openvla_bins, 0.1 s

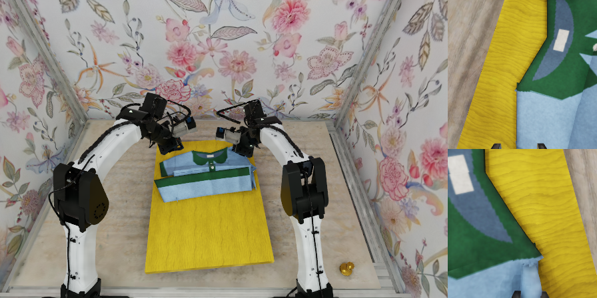R 43 -3 1013, -42 28 86, 20 -90 38, 12. L -157 -15 946, 41 27 87, 38 82 -44, 24. Camera 877, 0 -64 -77

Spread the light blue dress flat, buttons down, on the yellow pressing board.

128 128 128 128 128 128 21 127 128 130 128 127 129 69
